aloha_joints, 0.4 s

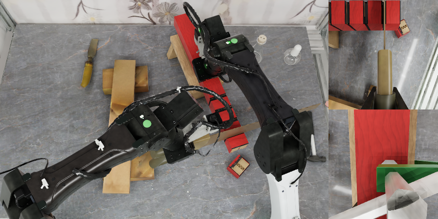R joints 21 130 122 -62 1 2, 487 -117 124, 31 11 -94, 33 -94 0, 50. L joints -55 103 97 -62 8 16, 233 -48 198, 12 -39 -91, -95 -32 1, 25. Camera -1 -1 958, 40 1 -92, 1 -100 -1
[-0.953, 1.792, 1.702, -1.075, 0.132, 0.277, 0.26, 0.372, 2.268, 2.129, -1.084, 0.009, 0.032, 0.54]

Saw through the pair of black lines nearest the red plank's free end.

[-0.857, 1.501, 1.436, -1.310, 0.157, 0.419, 0.16, 0.370, 2.279, 2.123, -1.079, 0.010, 0.034, 0.09]
